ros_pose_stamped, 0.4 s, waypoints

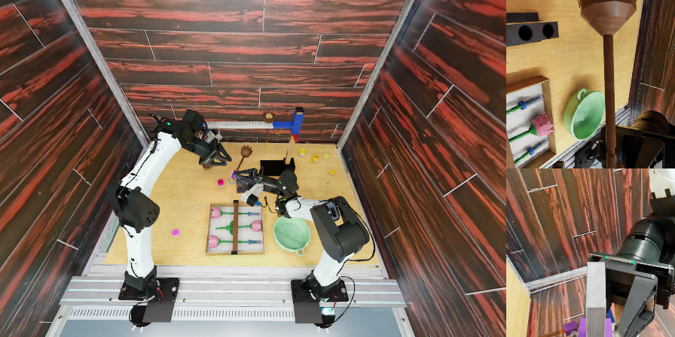R 327 1 269, 19 97 17, 18 -20 96, 18. L 394 44 273, 4 -76 -65, 1 -65 76, 29. Camera -112 -47 859, 63 -2 -78, 0 -100 2
right_pose: {position: {x: 0.3268, y: 0.0007, z: 0.2695}, orientation: {x: -0.131, y: -0.632, z: -0.764, w: 0.011}}
right_gripper: {position: 0.0177}
left_pose: {position: {x: 0.3945, y: 0.0440, z: 0.2732}, orientation: {x: 0.908, y: 0.013, z: 0.016, w: 0.417}}
left_gripper: {position: 0.0290}

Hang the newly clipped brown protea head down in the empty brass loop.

right_pose: {position: {x: 0.3831, y: -0.0474, z: 0.2732}, orientation: {x: -0.391, y: -0.502, z: -0.771, w: 0.026}}
right_gripper: {position: 0.0000}
left_pose: {position: {x: 0.3671, y: 0.0405, z: 0.2538}, orientation: {x: 0.939, y: 0.008, z: 0.030, w: 0.342}}
left_gripper: {position: 0.0297}
